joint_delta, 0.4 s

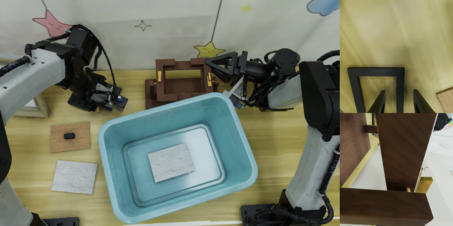R joints -1 129 50 82 -77 -92, 409 -154 103, 25 97 1, -9 1 100, 20. L joints -19 116 80 -53 10 96, 342 164 23, -5 -16 -99, -91 41 -2, 40. Camera 59 -5 726, 32 -5 -95, -6 -100 3

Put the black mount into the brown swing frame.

R500499500511500497489 L500531499502500500499
